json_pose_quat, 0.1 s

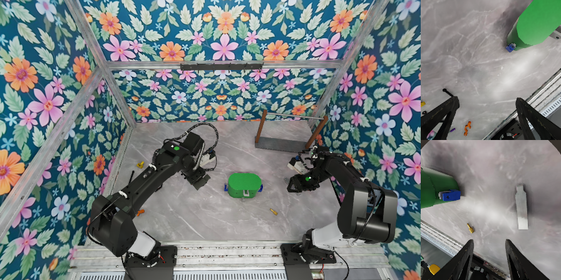R 241 -302 89, 2 35 -94, 25 -91 -33, 53. L 267 124 180, 20 -22 -95, -78 -63 -1, 92. Camera -114 71 888, 63 0 -78, -2 -100 -1
{"right": {"position": [0.241, -0.302, 0.089], "rotation": [0.174, -0.977, -0.123, -0.033], "gripper": 0.053}, "left": {"position": [0.267, 0.124, 0.180], "rotation": [0.059, 0.891, -0.428, 0.139], "gripper": 0.092}}

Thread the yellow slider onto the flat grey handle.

{"right": {"position": [0.246, -0.322, 0.074], "rotation": [0.102, -0.980, -0.173, -0.011], "gripper": 0.049}, "left": {"position": [0.261, 0.164, 0.174], "rotation": [0.047, 0.928, -0.350, 0.118]}}
